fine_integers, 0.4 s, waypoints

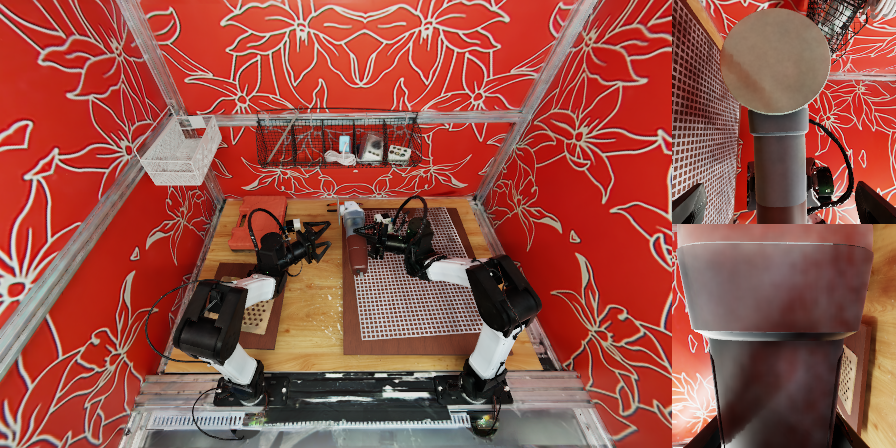R 372 3 209, 23 97 -3, -7 -1 -100, 55. L 382 96 210, 57 -82 -2, 2 -2 100, 94. Camera -136 63 872, 65 1 -76, 0 -100 -1
37205,281,20869,-15821,2363,-1308,5518,38238,9636,20967,15385,4893,4701,9388

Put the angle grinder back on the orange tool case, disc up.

38114,213,20899,-15414,1806,-2348,1451,38370,8351,20116,15363,4486,4244,9434
